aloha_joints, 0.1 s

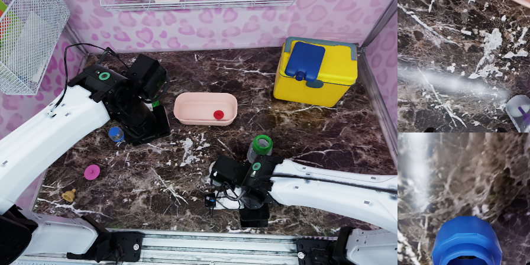R joints 62 90 50 -49 0 -32, 116 -86 42, 0 0 -100, 100 7 0, 81. L joints -31 87 78 -71 0 -48, 258 152 174, 13 -7 -99, 29 -95 11, 44. Camera -4 -8 699, 46 9 -88, 4 -100 -8
[-0.535, 1.523, 1.367, -1.246, -0.008, -0.831, 0.48, 1.080, 1.568, 0.870, -0.858, 0.001, -0.561, 0.88]

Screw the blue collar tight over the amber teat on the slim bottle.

[-0.535, 1.523, 1.367, -1.246, -0.008, -0.831, 0.49, 1.085, 1.607, 0.848, -0.813, 0.006, -0.561, 0.88]
